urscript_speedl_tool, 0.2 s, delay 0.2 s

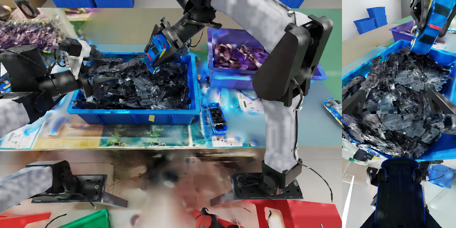R -49 304 396, -78 54 -31, 55 35 -76, 49. L -196 347 382, 75 21 63, 63 8 -78, 91. Camera 556, 1 84 54, 100 -1 0

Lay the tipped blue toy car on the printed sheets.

speedl(in_tool([-0.006, -0.025, 0.023, 0.11, -0.34, 0.15]), a=5) # right
rq_move(240) # right
speedl(in_tool([0.011, 0.021, 0.025, -0.11, 0.03, 0.11]), a=5) # left
rq_move(0) # left
